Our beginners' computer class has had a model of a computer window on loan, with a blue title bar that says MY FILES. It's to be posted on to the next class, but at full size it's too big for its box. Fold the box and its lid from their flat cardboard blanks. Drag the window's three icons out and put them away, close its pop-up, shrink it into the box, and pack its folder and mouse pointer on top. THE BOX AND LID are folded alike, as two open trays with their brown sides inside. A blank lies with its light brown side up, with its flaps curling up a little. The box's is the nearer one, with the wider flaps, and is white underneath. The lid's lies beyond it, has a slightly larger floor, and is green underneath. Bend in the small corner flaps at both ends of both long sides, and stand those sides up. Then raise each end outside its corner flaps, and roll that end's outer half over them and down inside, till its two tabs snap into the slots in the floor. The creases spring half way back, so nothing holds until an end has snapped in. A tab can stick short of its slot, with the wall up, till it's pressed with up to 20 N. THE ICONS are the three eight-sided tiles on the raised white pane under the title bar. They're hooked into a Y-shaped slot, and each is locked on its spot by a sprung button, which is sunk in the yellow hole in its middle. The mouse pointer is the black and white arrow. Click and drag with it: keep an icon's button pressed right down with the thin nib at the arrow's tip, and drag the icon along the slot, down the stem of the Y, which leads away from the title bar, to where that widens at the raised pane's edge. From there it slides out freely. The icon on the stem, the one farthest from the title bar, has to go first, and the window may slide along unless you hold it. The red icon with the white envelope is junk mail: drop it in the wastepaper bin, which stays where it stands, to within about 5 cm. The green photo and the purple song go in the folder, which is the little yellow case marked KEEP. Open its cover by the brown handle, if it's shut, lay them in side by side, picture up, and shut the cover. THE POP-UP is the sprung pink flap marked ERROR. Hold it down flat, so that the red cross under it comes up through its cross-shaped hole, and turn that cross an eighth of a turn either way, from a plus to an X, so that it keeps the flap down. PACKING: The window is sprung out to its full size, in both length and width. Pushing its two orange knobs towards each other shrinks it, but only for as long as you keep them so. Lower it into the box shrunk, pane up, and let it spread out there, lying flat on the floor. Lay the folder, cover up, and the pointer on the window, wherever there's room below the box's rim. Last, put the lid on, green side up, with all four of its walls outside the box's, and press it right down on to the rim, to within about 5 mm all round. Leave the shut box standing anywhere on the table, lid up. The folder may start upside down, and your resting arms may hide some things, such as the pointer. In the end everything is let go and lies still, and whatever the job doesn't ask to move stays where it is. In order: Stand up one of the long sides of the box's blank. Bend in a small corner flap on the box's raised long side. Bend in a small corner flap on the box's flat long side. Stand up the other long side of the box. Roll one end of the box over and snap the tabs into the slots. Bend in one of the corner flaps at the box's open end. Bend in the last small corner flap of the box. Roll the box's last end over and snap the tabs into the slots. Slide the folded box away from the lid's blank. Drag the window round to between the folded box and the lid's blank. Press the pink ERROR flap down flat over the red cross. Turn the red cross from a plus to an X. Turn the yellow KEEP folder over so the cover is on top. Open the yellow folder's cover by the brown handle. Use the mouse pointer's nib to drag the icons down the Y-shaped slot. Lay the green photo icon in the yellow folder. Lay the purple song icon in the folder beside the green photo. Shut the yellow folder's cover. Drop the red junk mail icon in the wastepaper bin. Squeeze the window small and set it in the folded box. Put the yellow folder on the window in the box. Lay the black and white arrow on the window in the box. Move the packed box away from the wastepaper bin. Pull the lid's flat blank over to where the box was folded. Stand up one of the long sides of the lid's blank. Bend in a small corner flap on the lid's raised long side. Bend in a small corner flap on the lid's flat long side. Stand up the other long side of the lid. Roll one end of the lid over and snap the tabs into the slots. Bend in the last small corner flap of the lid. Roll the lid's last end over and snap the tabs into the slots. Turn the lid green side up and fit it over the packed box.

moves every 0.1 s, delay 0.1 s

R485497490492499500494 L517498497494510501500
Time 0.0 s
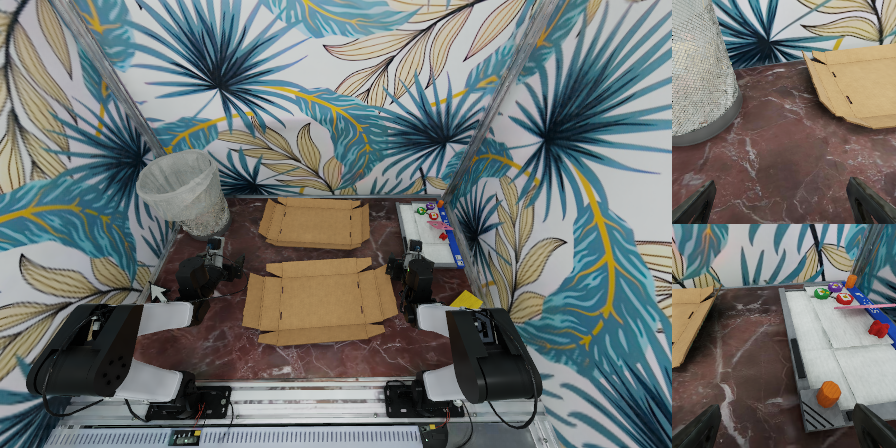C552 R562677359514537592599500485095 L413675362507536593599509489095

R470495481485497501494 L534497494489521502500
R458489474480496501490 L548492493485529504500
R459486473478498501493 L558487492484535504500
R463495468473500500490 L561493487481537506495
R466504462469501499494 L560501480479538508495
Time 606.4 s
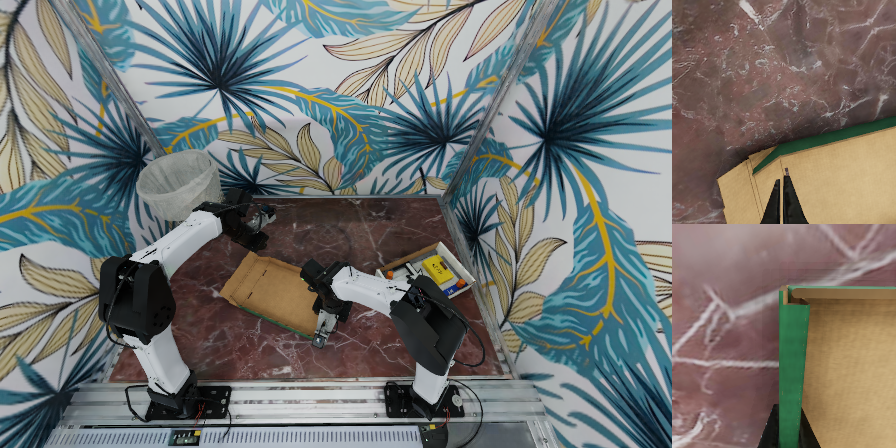C552 R498694315496600497407498538009 L443672366527593526585490448000

R499500513504501497492 L479496503501483506500
R499500513504501497492 L485495502502492506500
R499500513504501498492 L488495501502497506500
R499500513505501498492 L489495500502499506500
R499500513505501498492 L489495499502500506500
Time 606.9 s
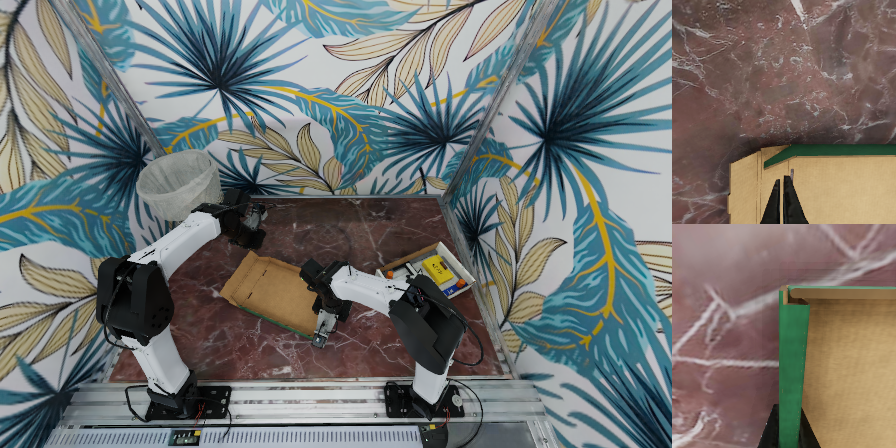C552 R498694315497600497407499538009 L439673367521593529594489467000

R499500513505501498492 L490495499502501506500
R499500513505501498492 L490495499503501506500
R498500513505501498492 L490495499503501506500
R498500512504501499492 L490495499502501506500
R498500511504501499492 L490495499502501506500
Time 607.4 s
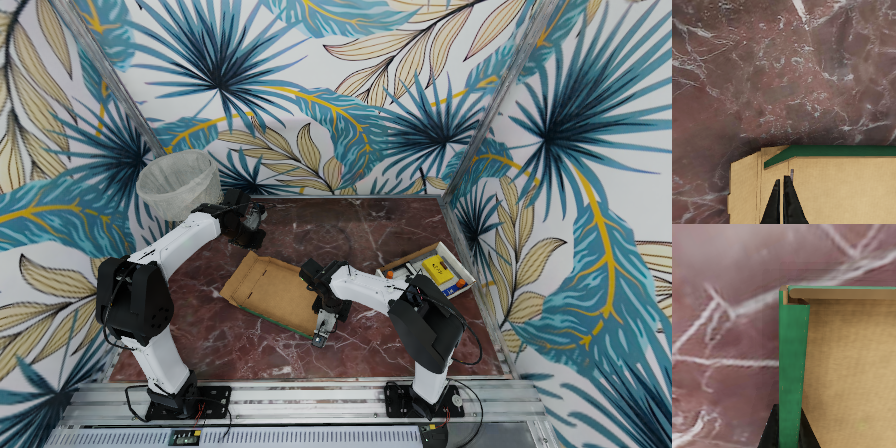C552 R498694315498600497407499538009 L439673367521593529594489468000

R498500511504501500492 L490495499502501506500
R498500511504501500492 L490495499502502506500
R498500511504501500492 L490495499502502506500
R498500511504501500492 L490495499502502506500
R498500511504501500492 L490495499502502506500
R498500510504501500492 L490495499502502506500
R498500509504501500492 L491495499502502505500
R498500508504501500492 L494496498501502504500
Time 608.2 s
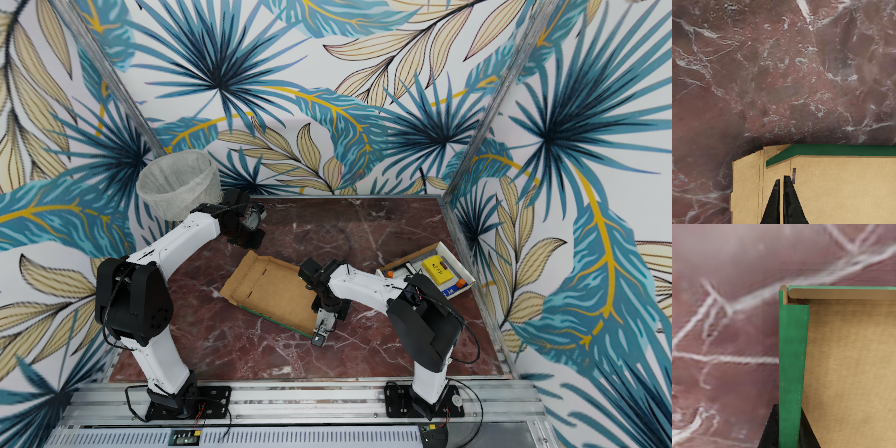C552 R498694316499600497407500537009 L438672368519593530594492468000

R499501508503501500492 L496498498500501503500
R499501507503501500492 L498500498
R499501507503501500492 L499501498
R499501506503501501492
R499501507503501501492
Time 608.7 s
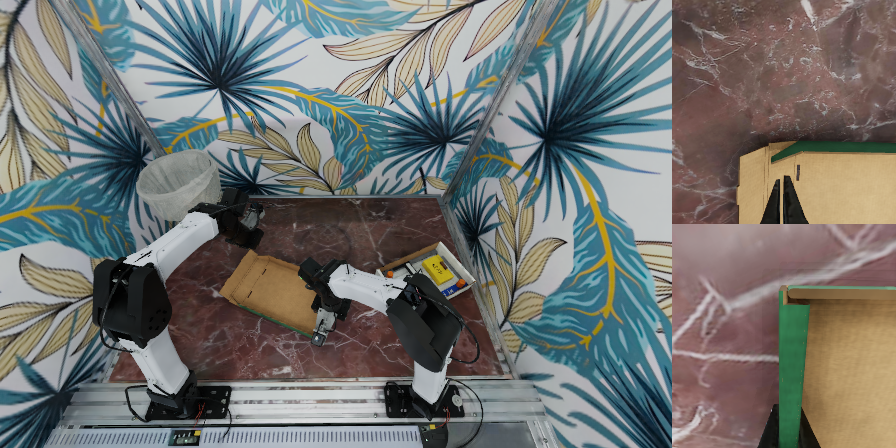C552 R498694316499600498407500537009 L437672368517594531594494468000

R499501507503501501492
R498501506503501501492
R498501506503500501492
R498501506503500501492
R499501506503501501492
R499501506503501501492
R499501506503501500492
R498501506503500501492
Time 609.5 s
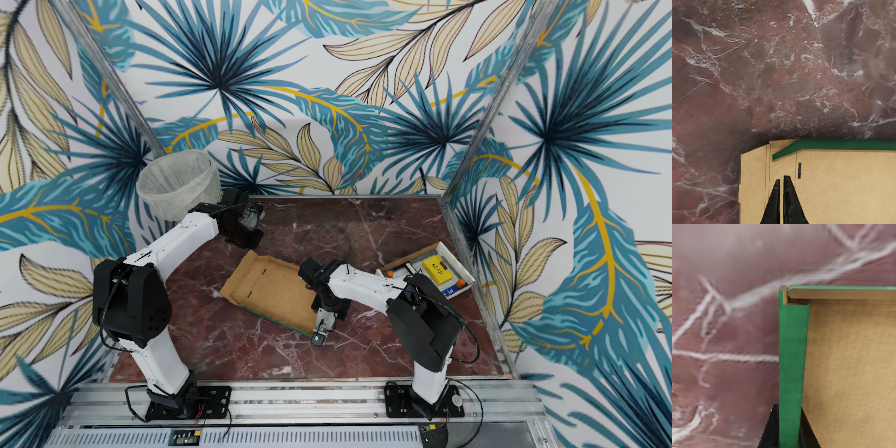C552 R498694316499600498407500537009 L436672367516594530594494467000

R499500504502500500492 L503512508501502500500
R500500502501500500492 L507525515501503500500
R501500500500500500492 L508531518500504500500
R501500501 L506540514
R501500501 L505542509
L504540506
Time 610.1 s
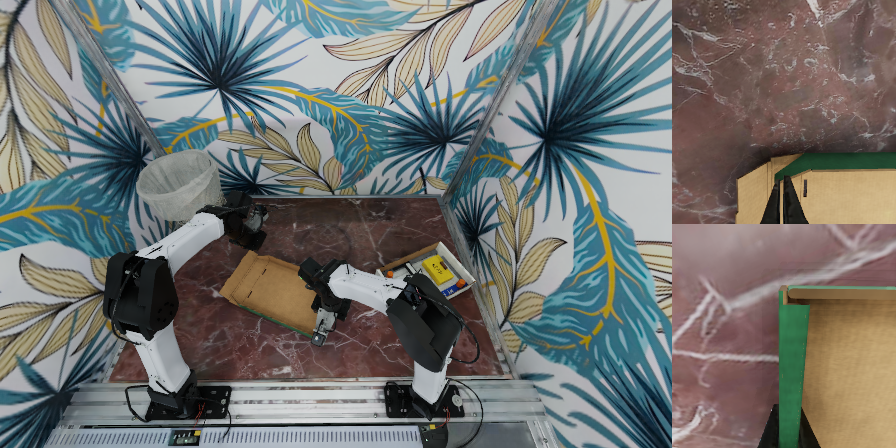C552 R498694316499600498407500537009 L437678371516594530593495465000

L503543503
L500536495
L498527488
L496517483
L495507481
